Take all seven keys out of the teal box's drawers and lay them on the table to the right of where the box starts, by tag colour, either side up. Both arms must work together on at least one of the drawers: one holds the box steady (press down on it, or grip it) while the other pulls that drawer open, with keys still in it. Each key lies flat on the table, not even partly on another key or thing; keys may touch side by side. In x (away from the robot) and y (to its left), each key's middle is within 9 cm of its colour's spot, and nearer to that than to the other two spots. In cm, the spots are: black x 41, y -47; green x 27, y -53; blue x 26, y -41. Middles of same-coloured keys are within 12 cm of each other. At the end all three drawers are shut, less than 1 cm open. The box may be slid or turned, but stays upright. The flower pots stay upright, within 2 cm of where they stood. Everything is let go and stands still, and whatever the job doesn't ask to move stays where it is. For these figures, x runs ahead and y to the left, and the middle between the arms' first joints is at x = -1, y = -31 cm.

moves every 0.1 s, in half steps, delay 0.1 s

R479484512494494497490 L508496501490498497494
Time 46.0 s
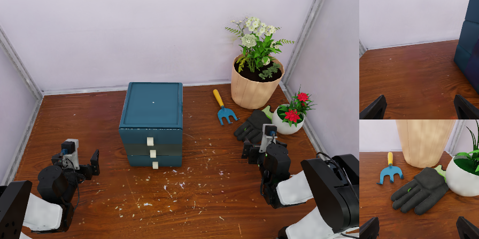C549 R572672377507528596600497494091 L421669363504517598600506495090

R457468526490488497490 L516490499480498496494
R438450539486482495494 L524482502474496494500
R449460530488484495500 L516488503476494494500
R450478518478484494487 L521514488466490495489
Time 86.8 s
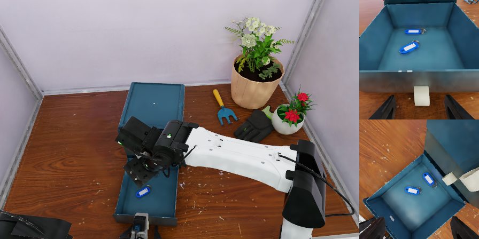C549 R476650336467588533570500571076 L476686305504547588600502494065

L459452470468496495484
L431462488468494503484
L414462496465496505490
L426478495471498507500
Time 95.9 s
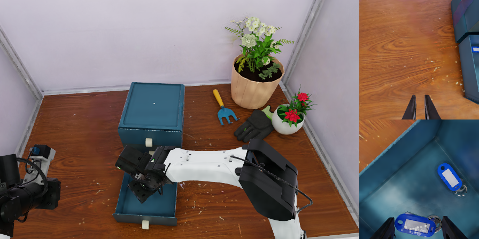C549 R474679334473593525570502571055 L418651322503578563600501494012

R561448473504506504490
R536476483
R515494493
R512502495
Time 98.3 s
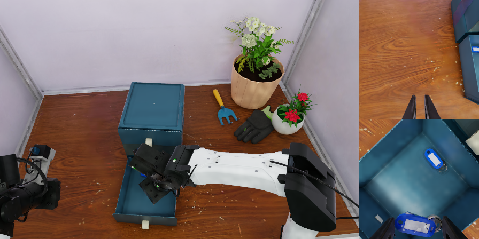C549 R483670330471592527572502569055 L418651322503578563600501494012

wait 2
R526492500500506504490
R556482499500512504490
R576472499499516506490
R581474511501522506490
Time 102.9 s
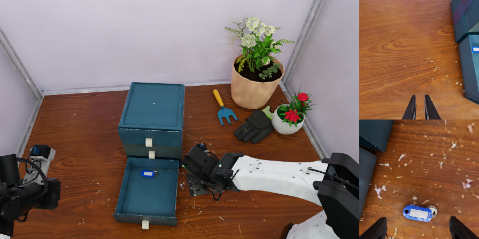C549 R519680339489590543598501522074 L418651322503578563600501494012

R444420499539520508500
R456450502534520505500
R447468505532518505500
R435474506533516507500
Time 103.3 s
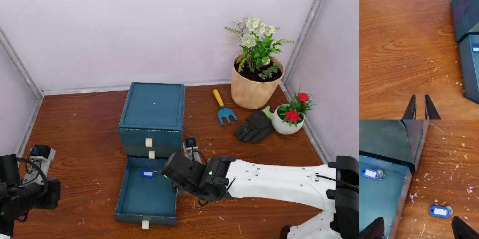C549 R508668338487580559598503517079 L418651322503578563600501494012

R421472507535514509500
R411478506535512513500
R411484508535512513500
R409490508533512513500
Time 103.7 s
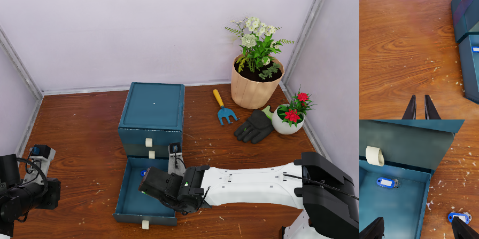C549 R496668338489571570599502513079 L418651322503578563600501494012

R435488508525510510500
R441498513523510510500
R440508517522510506500
R430522518520510504500
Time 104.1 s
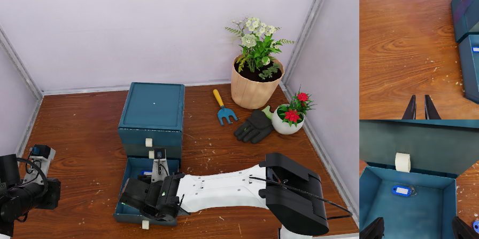C549 R485670339490563577599504509079 L418651322503578563600501494012

R440534521516508499500
R462532525512508497500
R476526526510508497500
R482512520510506499500
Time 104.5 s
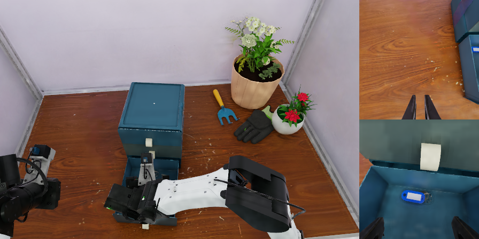C549 R476677342494559580600502507079 L418651322503578563600501494012

R490510521508506499500
R496508524508506499500
R498508524506506499500
R498510522506506499500
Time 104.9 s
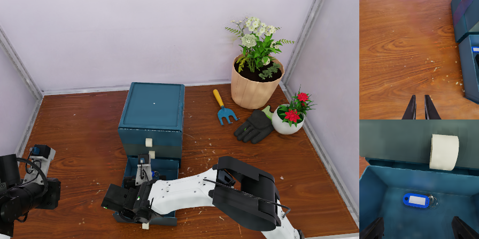C549 R475681344496558581600501504079 L418651322503578563600501494012

R498508518506504497500
R497508516506504497500
R499508516506502497500
R499506516504502496500
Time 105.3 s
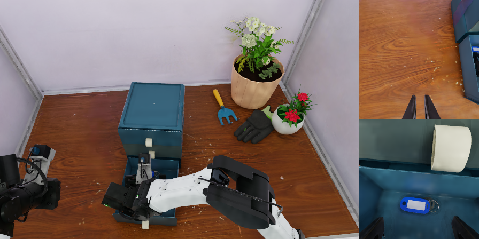C549 R475683346498557582600500503079 L418651322503578563600501494012

R499502514504502496500
R499500510504502496500
R497498506
R500496504
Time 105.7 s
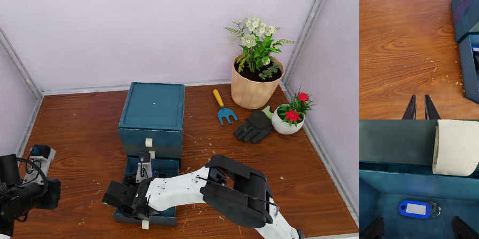C549 R475684348499557582600500501079 L418651322503578563600501494012

R500496504
R500496504
R500496504
R500496504
R500496504
R502496502
R502498502
hold
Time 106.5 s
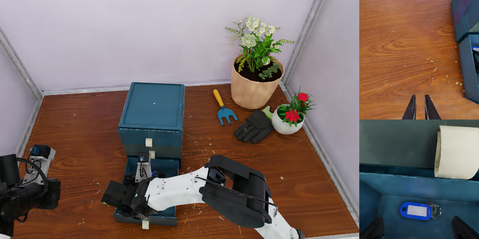C549 R474684348499556583600500501079 L418651322503578563600501494012

hold
hold
R503520510
R502536522
R502542524
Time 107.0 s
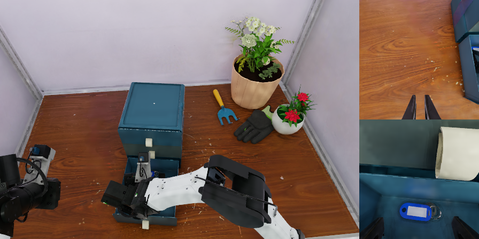C549 R474685349500556583600499501079 L418651322503578563600501494012

R502540520
R502534504
R501530492
R503524490
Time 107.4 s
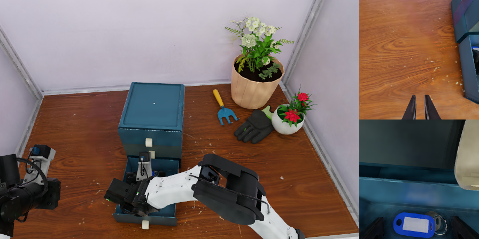C549 R474689353500555584600499500079 L418651322503578563600501494012

R505524490
R507522491496498498460
R507524491496498498460
R509524491496498496460
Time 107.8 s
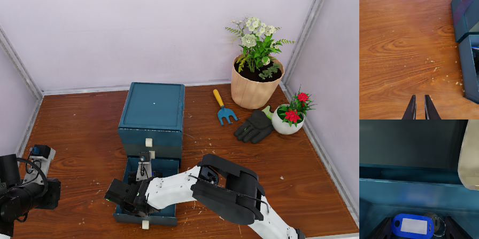C549 R474689353500554584600501500062 L418651322503578563600501494012

R509522491496498496460
R509522491494498495460
R509504489494496497490
R509486489494496497490
R510468477496494498490
R513450465496490500490
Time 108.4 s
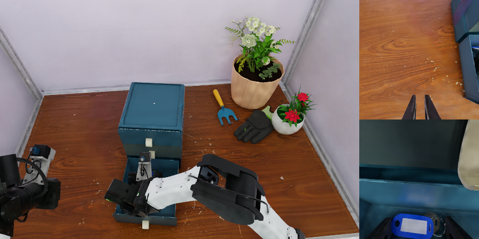C549 R474689353500554584600500500062 L418652322503578563600501494012

R518426457498486504490
R516404451501482508490
R528396460503480508490
R541400470503480506490
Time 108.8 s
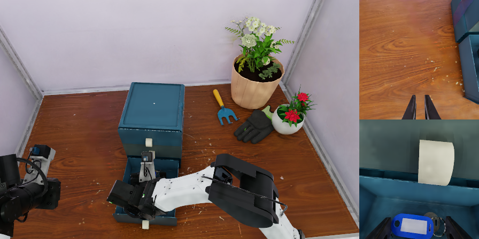C549 R478680348496553585600499505062 L418652322503578563600501494012

R532432481502484504490
R511460487499490506490
R495484491497492506490
R495496491496494504490
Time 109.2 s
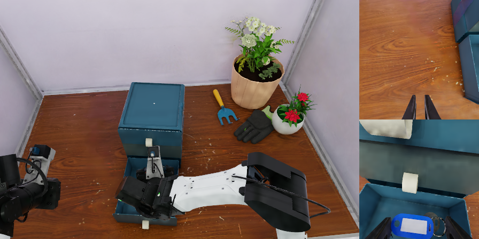C549 R483670346492551586600500510062 L418652322503578563600501494012

R497496492495494506490
R497496492495494506490
R495496491495496506490
R495496489495496506490
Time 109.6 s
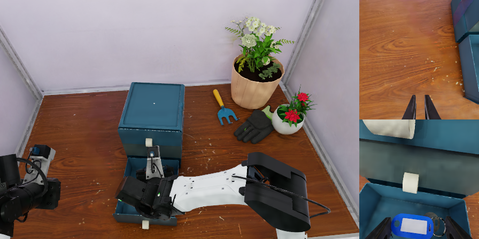C549 R483670346491551586599499511062 L418652322503578563600501494012

R495496491495496506490
R497496492495496506490
R497496492495496506490
R497496492495496506490
R497496492495496506490
R524488496495496508490
R552478501495496506490
R574466507497496506490
R549462511499496510490
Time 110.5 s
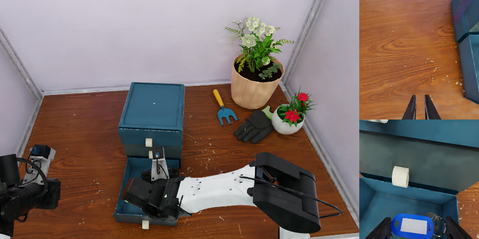C549 R488670345491553584599498512062 L418652322503578563600501494012

R551472511501498508490
R557486509502496504490
R577494509
R555488511
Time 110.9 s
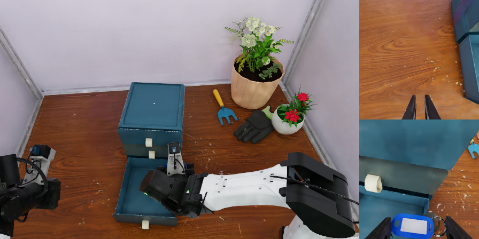C549 R499667347490552585599499512062 L418652322503578563600501494012

R547494514503500506490
R547508518503500506490
R568524522504502504490
R549514518504502504490
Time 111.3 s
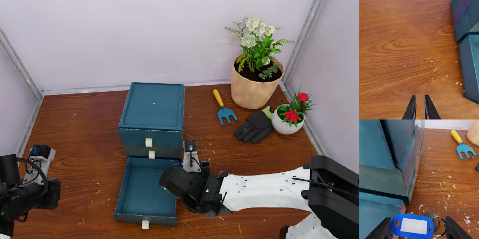C549 R510668349493552585599497510062 L418652322503578563600501494012

R528518521505498509490
R518532524505496509490
R530552527503496506490
R518540522503498506490
